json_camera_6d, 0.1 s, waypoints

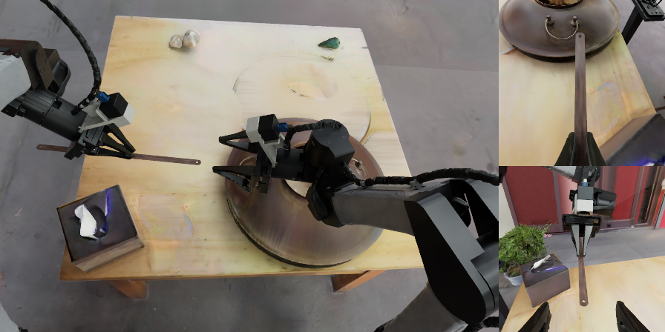R -48 -20 614, -99 -14 2, 13 -85 51, 60. L -228 -27 643, 71 45 53, -9 81 -57, 11. Camera 704, 9 -50 -86
{"right": {"position": [-0.048, -0.020, 0.614], "rotation": [0.054, -0.510, -0.858, 0.126, -0.849, 0.513], "gripper": 0.060}, "left": {"position": [-0.228, -0.027, 0.643], "rotation": [0.694, -0.362, -0.623, -0.090, 0.814, -0.574], "gripper": 0.011}}

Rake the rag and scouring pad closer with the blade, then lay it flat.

{"right": {"position": [-0.047, -0.020, 0.614], "rotation": [0.054, -0.510, -0.859, 0.126, -0.850, 0.512], "gripper": 0.060}, "left": {"position": [-0.201, -0.038, 0.617], "rotation": [0.628, -0.343, -0.698, -0.114, 0.847, -0.519], "gripper": 0.009}}
